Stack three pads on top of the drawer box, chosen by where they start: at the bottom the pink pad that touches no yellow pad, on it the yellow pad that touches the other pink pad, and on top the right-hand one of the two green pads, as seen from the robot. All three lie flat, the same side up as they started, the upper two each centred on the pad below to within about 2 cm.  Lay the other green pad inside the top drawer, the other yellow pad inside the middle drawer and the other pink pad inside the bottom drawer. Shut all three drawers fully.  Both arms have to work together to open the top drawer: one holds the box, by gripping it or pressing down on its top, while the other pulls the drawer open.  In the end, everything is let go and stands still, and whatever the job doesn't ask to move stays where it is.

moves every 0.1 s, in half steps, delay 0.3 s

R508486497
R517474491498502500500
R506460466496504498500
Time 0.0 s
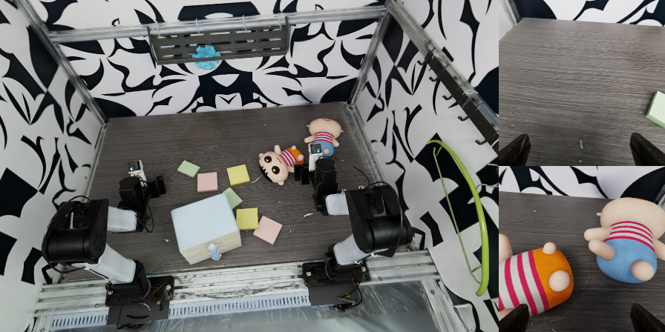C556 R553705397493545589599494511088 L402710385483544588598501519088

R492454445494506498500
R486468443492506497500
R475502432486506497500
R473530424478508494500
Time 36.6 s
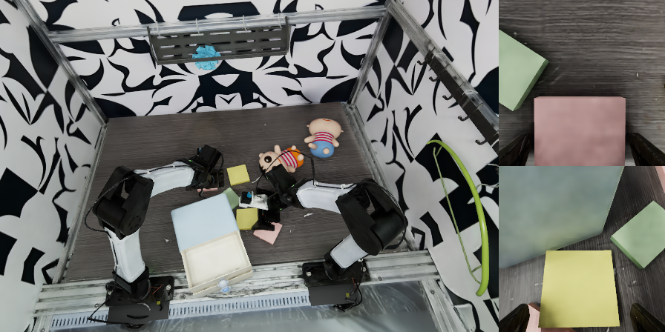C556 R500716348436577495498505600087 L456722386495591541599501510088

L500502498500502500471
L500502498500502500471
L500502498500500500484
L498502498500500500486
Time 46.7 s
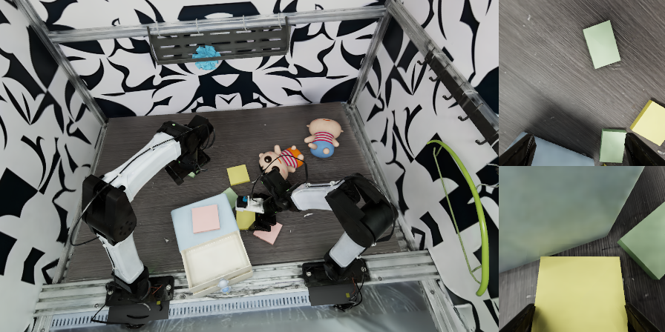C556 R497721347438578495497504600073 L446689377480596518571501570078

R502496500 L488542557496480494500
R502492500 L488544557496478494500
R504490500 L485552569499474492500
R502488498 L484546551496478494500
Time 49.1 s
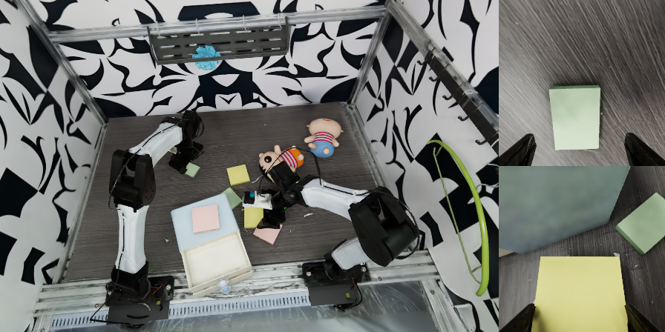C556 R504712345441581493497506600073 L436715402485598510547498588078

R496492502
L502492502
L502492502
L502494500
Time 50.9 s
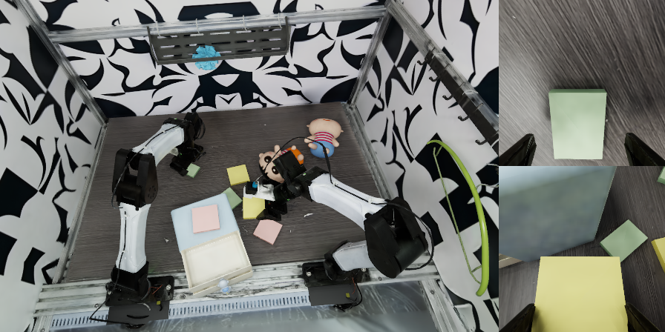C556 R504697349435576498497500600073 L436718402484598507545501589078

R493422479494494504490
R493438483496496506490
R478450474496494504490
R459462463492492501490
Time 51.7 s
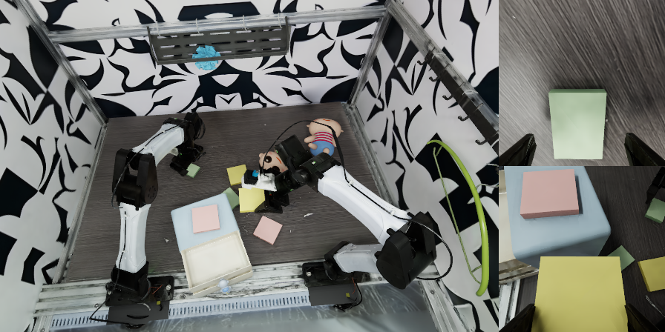C556 R501677344431572494491499600073 L436718402484598507545501589078

R438498492 L500510500
R444496502502506498490 L498514498
R447494506504506498490 L498518498
R448496504504506500490 L496522496
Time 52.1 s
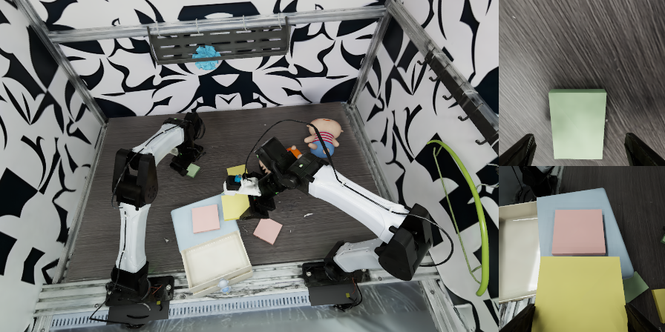C556 R489671336431571486482502598073 L436718402484598507545501589078

R451496507504504500490 L496522496
R459498509506506500490 L496522494
R463498509506506500490 L496520496
R467498510506506500490 L496520494
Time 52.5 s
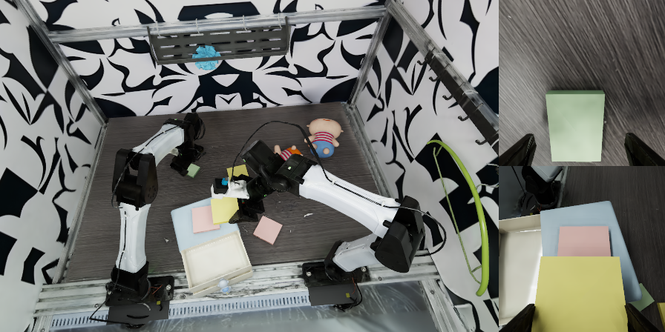C556 R483671333432571485481503598073 L436719402484598508545500589078

R469498510506504500490 L496520494
R467498512506504500490 L496522494
R467498510506504502490 L495522492
R471500512504504500490 L494520494
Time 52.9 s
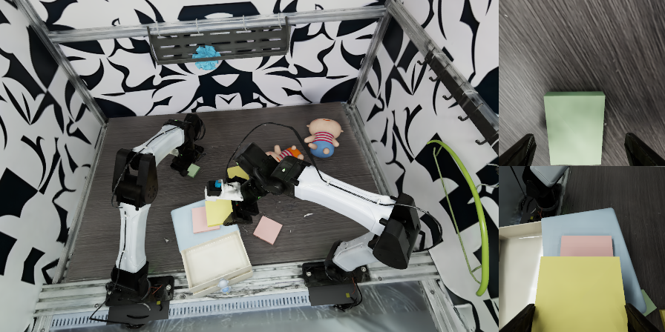C556 R479670332432572485480502598073 L436720402485598508545499589078

R477500514504506500490 L495520492
R481500515504506500490 L496518494
R485500513506506500490 L496516494
R485500513506504500490 L494516494
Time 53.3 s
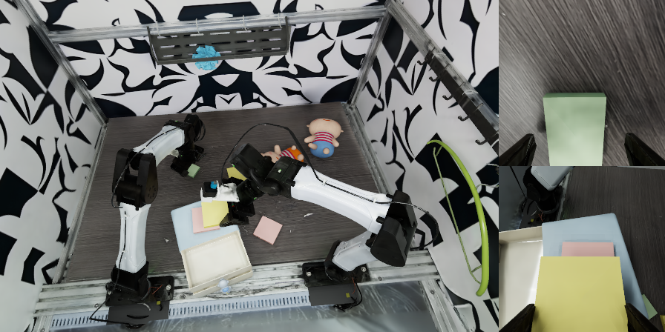C556 R477670331432572484480502598073 L436720402485598509545499589078

R485500513506504502490 L496514494
R487500513 L496512496
R491500509 L498508498
R496500504 L498506500
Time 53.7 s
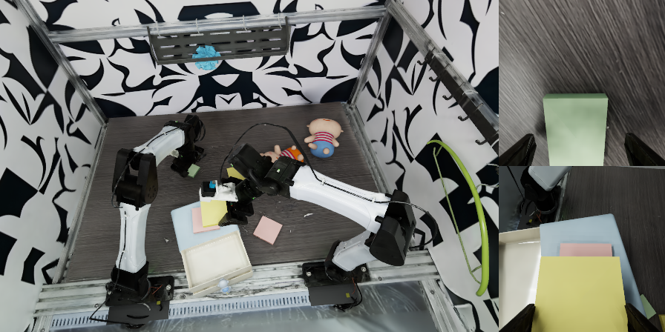C556 R476670332432572486481501598073 L436721402484598508545500589078

R498502502 L498506498
hold
hold
hold
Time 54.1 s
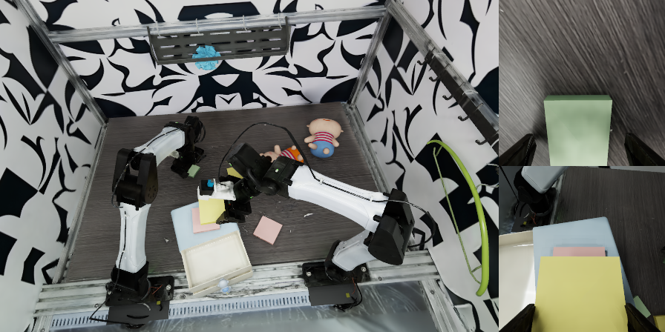C556 R475670333431571488482499598073 L436722401484598508545500589078

hold
R494510498
R484516497
R468532494498498498490
R458546495
R464552497
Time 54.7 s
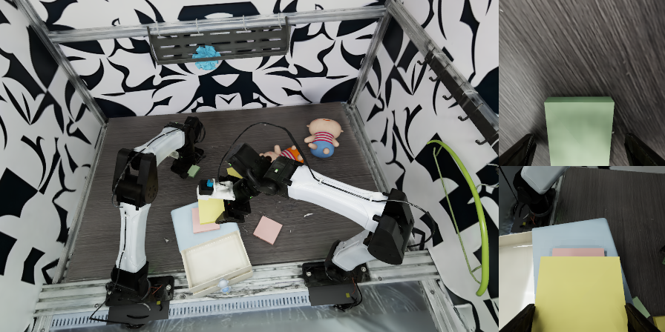C556 R474670333431571488482499598073 L435723401484598507545501589078

R476552500
R490542501 L500500500500500500460
R496532500 L500500500500500500460
R500520500 L500500500500500500475
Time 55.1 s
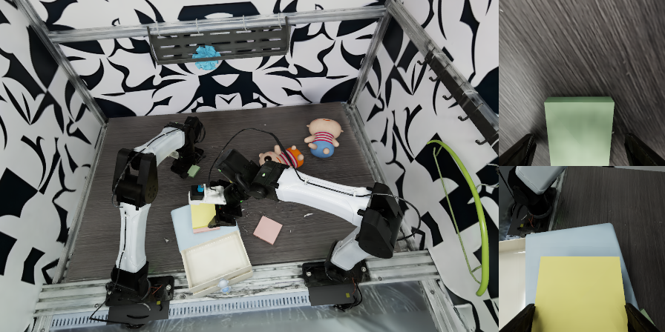C556 R468676332432572486480500598073 L435723401484598507545501589078

R502516498 L500500500500500500486
R504514498 L500492500500500500486
R504516496 L500484500500500500486
R506516496 L502458498
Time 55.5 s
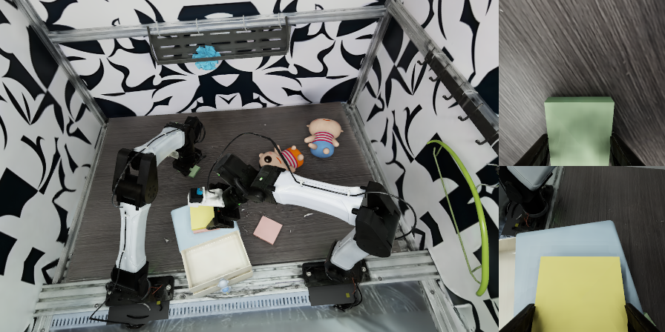C556 R467679333431571487481499598073 L435723401484598507545501589049

R506518496 L504434494
R506514496498498496515 L511408487502504498490
R504508498498498498515 L518392479506508496490
R504508498498498498512 L520388473506510494490
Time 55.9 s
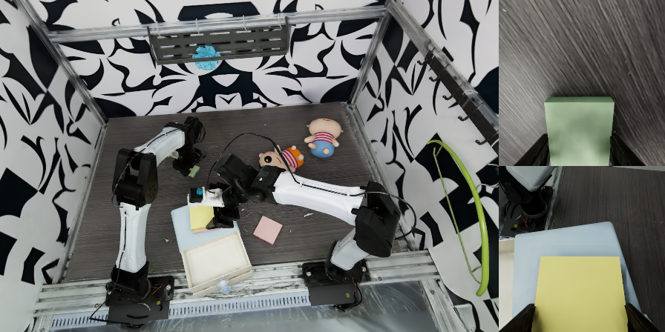C556 R467679333431571487481499598073 L435722401484599506545502589049

R504504496 L527380466511512493490
R504498496 L535380456511514493490
R504492496 L540384447511516493490
R504492496 L531412454506514494490
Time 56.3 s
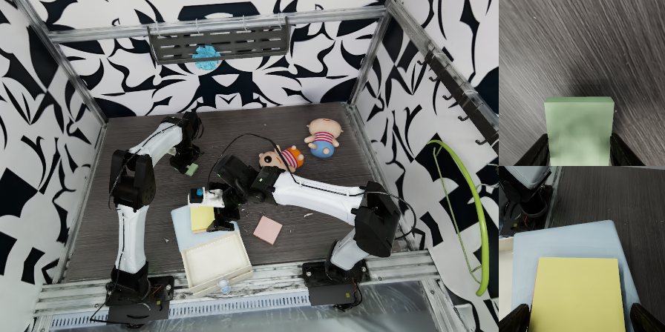C556 R467680333431571487481499598087 L436713398484599505547503588049

R510468499498500496500 L532410440504516494490
R516444501500502496500 L535402426505518492490
R535438511503508492500 L538396415507518492490
R553446520507514488500 L542392415509518491490
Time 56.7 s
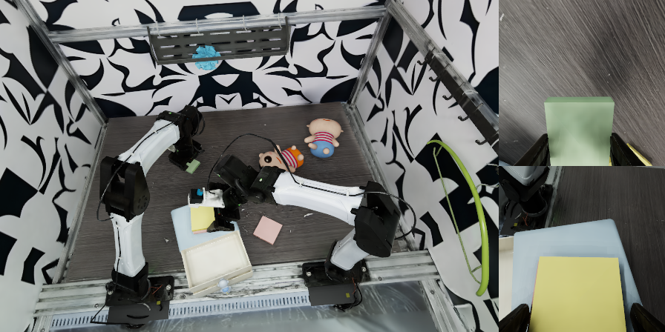C556 R467680333431571487481499598087 L440700392488599510553498585049

R571456523509516485500 L538400420509516491490
R559464522509514489500 L522432443504510494490
R564476529511514489500 L520440441504510494490
R574492531511516487500 L521440435504510494490
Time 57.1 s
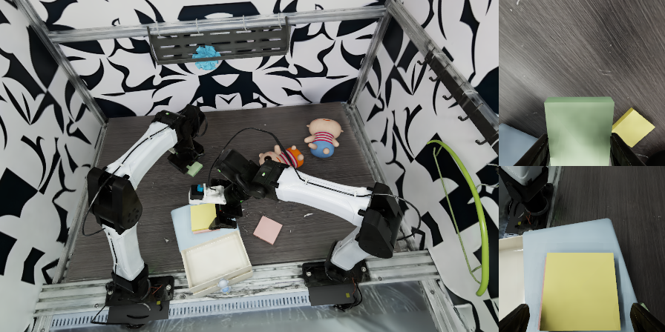C556 R471675333434575489484500599087 L446688382492599513560495580049

R589500538513518483500 L529426424507514492490
R572502527511514487500 L524432440509510491490
R573512523511512485500 L521434437509510491490
R574520525513512483500 L521440431509508491490
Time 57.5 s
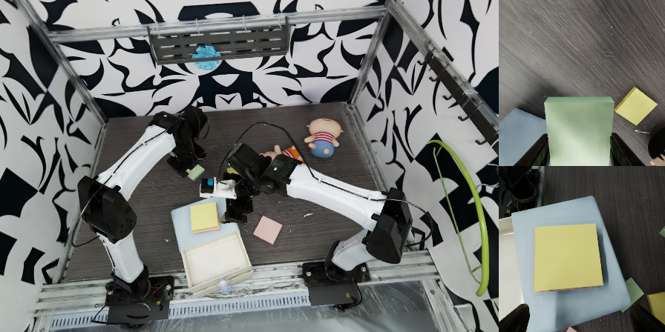C556 R479673338438579497492498600087 L450682374493599514565494576049

R590526534513514481500 L526438420507510490490
R568514525513510485500 L521446435507508490490
R568512525513510485500 L519448433509508491490
R572516527513510483500 L519454427507508492490
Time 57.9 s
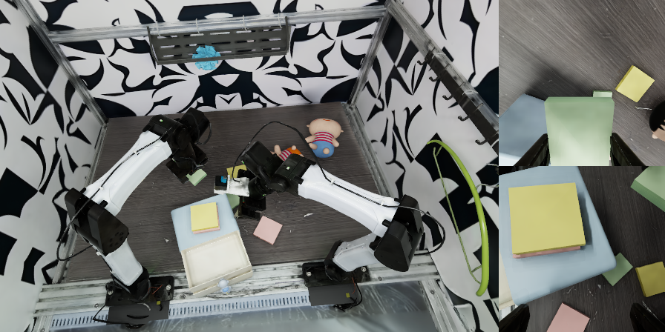C556 R490676342444583505499493600087 L454675365497599517570490571049

R588524532515512481500 L524454414509510493490
R570516525513508485500 L519458433509508493490
R569516521513508485500 L513462433509506493490
R570516525515508483500 L511468431509506493490
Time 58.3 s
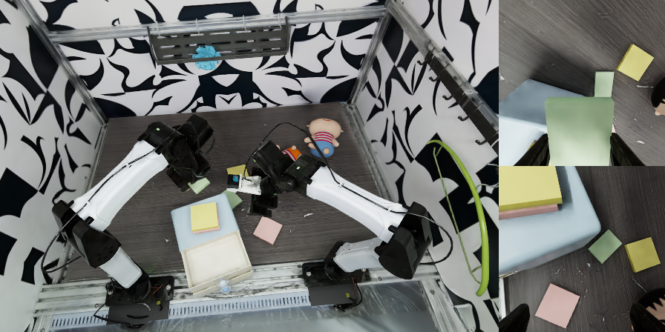C556 R500680347451586513505488599087 L458669355501598518575487565049

R586524532515512481500 L516470417509510493490
R566514525513508485500 L511470435509506493490
R566512525513506483500 L508472438509504493490
R570514527515506483500 L509478434509506493490
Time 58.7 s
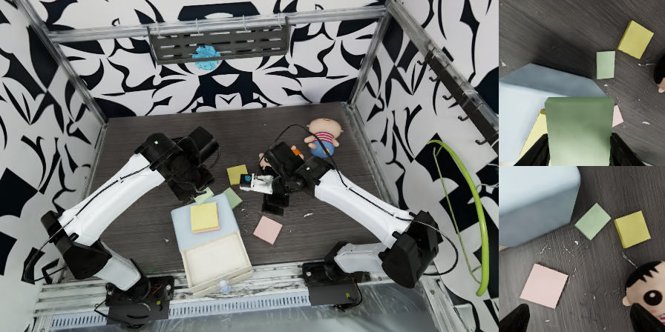C556 R510684351459589520510482598087 L463666344505598519579485559049

R586520532518510479500 L514484419508510495490
R565512523515506483500 L508480438509506493490
R560508526517506483500 L506484442508504495490
R566510531519506483500 L506492440508504497490
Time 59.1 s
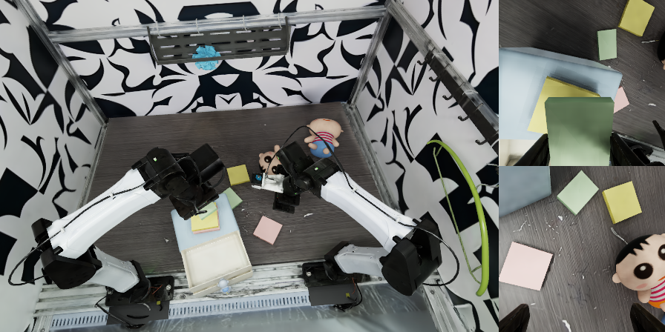C556 R521688355468591527514477596087 L466665333508598520584483552049

R584518536520510479500 L512498423506510498490
R564510527515506483500 L506494442506504496490
R535498519513500489500 L502502450504502500490
R513490511510498495500 L499512454504502504490
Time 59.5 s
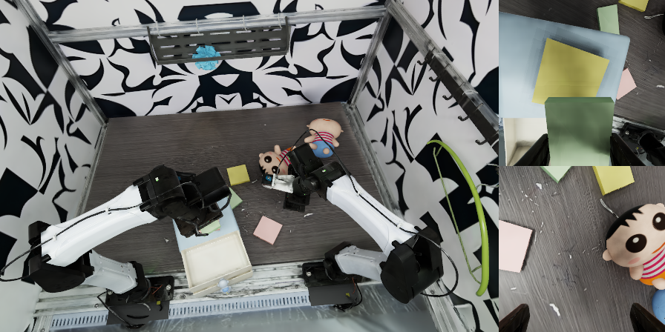C556 R531692359477592533517470594087 L470666322509598520588482545049

R508490507508498497500 L502518450502504506490
R508490503 L503514456502504506490
R508492503 L500516472501500508490
R506492500 L499518482501498510490
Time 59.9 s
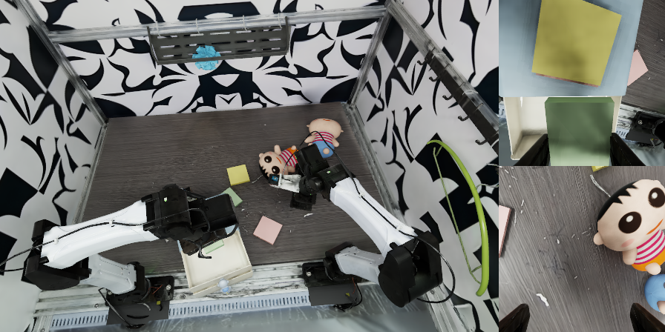C556 R536694362482591537517465592087 L472669312508598519591485539049

R504496500 L495520486499498512490
L495516488499498510490
L493512487499500510490
L493508487499500508490
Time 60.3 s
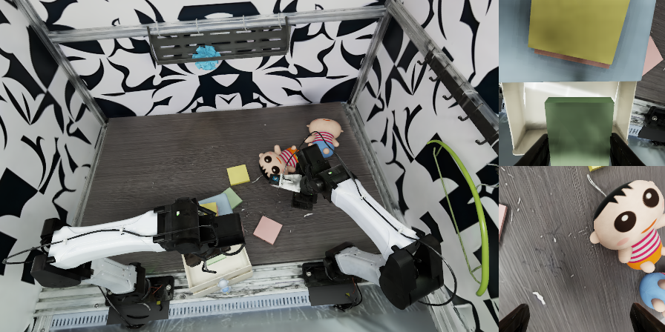C556 R537693362483590539516463592087 L473673307503598517593491536049

L493508487499500508490
L493508485499500508490
L493506487499500508490
L491502489
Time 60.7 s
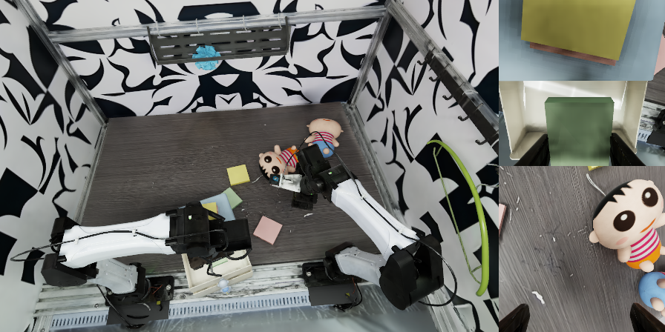C556 R537692362483590540516463591087 L474676306498599517593496536049

L488498493
L488494493
L488494493
L488492493
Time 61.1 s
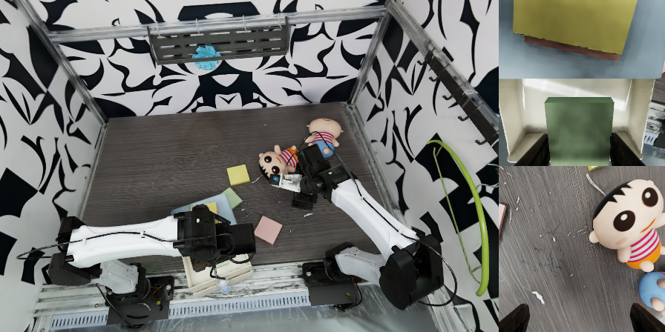C556 R537692362483590540516463591087 L475678305495599516594499535049

L488492493
L490492495
L492494497
L496494498
L498494500
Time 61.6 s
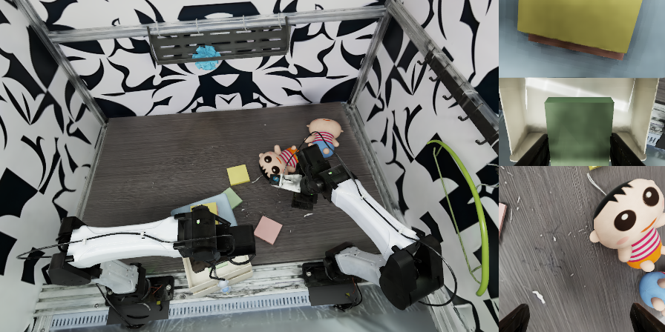C556 R537693362483590539516463592087 L474678304493598516594501535049

L500494500
L500494500
hold
hold
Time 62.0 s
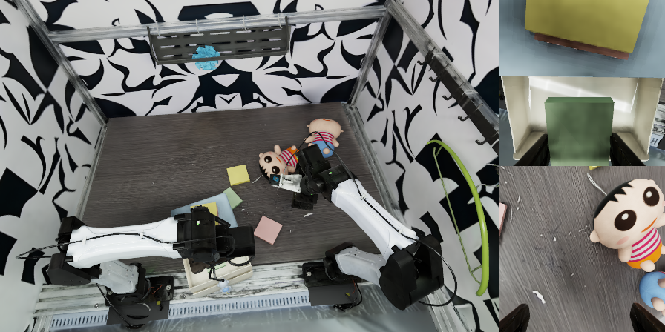C556 R537693362483590539516463592087 L473678304493598516593501536049

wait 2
L504510498
L504520496
L506544494
L511564493500502498490
L514570495
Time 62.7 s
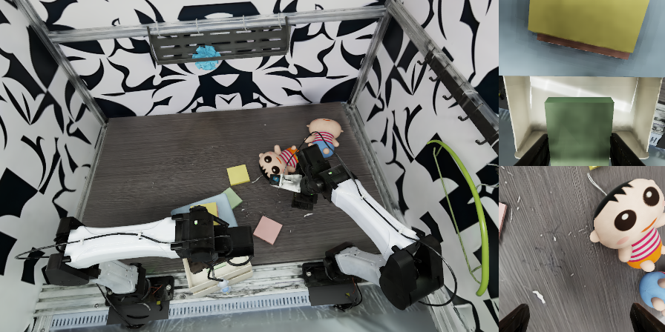C556 R537693362483590539516463592087 L473678304493598516594501535049

L520566497501500492490
L524554498501500490490
L522546498501500490490
L520534497501500492490
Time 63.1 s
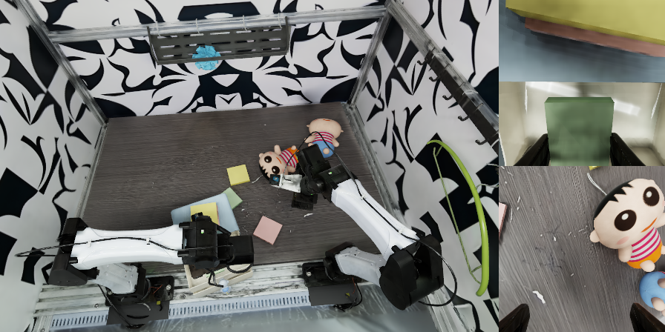C556 R537693362483590539516463592087 L471687302490598516594504534049

L518526499501500492490
L514518501
L510514501
L508508501
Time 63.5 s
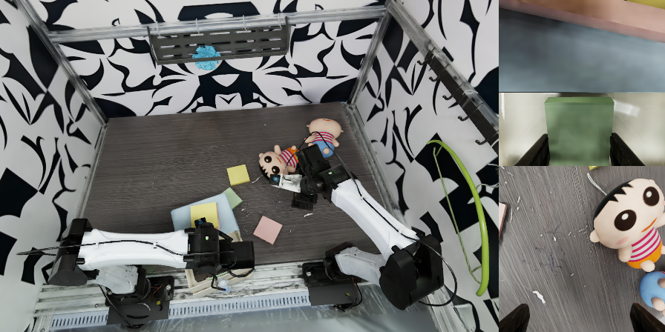C556 R537693362483590539516463592087 L473693302492598516594502534049

L506506500
L506506500500500498514
L504506500500500500514
L502504500500500500512
